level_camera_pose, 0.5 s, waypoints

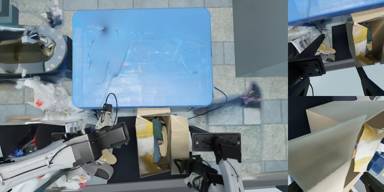R 183 1013 -275, -58 80 15, -81 -58 -4, 92. L -154 747 -105, -1 100 0, 99 1 -15, 88. Camera 858, -1 100 5, 100 1 0
R546753181442580515419442496092 L462687224499600500599501485088

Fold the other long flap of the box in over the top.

R531740184483598507402484493092
